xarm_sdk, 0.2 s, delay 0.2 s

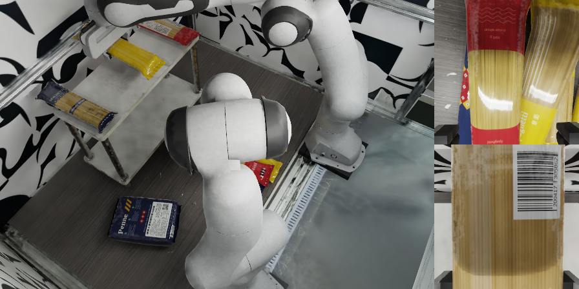R 623 22 426, -3 2 -100, 6 -100 -2, 67. L 236 -39 118, -15 -10 -98, 25 -97 6, 78. Camera -109 516 1177, 32 -43 -84, -82 -57 -2
right.set_servo_cartesian([622.6, 21.8, 426.0, -179.0, 1.4, 3.4])
right.set_gripper_position(726)
left.set_servo_cartesian([236.4, -39.4, 118.1, 176.5, 10.1, 13.8])
left.set_gripper_position(850)

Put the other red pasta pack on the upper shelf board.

right.set_servo_cartesian([623.9, 21.7, 425.4, -178.9, 1.4, 3.3])
right.set_gripper_position(651)
left.set_servo_cartesian([233.8, -28.6, 64.3, 175.3, 10.4, 12.2])
